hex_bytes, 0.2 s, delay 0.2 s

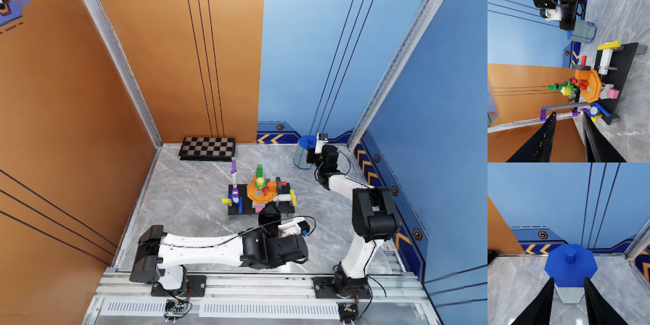R 333 709 681, 1 27 96, 100 1 -1, 42. L 86 626 317, 14 31 94, 10 94 -33, 37. Camera 897, -1 77 64, 100 1 0

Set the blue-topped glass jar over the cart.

8057FF8018008008008D58048017FA8008008009CC
